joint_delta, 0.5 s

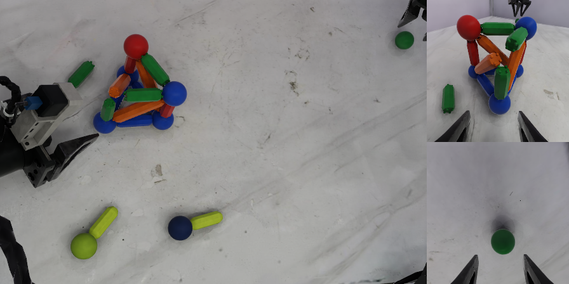R joints -14 138 127 -75 1 15, 471 -421 56, 5 -4 -100, -48 -88 1, 50. L joints -1 104 15 61 57 23, 294 159 42, 46 -85 -27, -87 -48 2, 54. Camera 3 201 728, 34 -30 -89, -11 -95 27

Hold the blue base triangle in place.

R574374354528494475501 L478566530533513516501
